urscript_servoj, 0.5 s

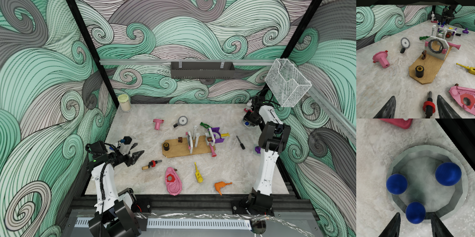R joints -15 143 126 -56 -1 26, 537 -436 35, 30 -5 -95, -62 -77 -15, 41. L joints 34 53 36 -47 66 61, 231 273 194, 65 -67 -36, -71 -70 1, 58. Camera -132 66 861, 65 1 -76, 1 -100 0
servoj([-0.2599, 2.4913, 2.1952, -0.9771, -0.0207, 0.4590]) # right
rq_move(145) # right
servoj([0.5867, 0.9255, 0.6319, -0.8230, 1.1589, 1.0712]) # left
rq_move(100) # left

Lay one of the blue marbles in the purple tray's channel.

servoj([-0.2621, 2.5064, 2.1870, -0.9456, -0.0258, 0.4534]) # right
rq_move(98) # left
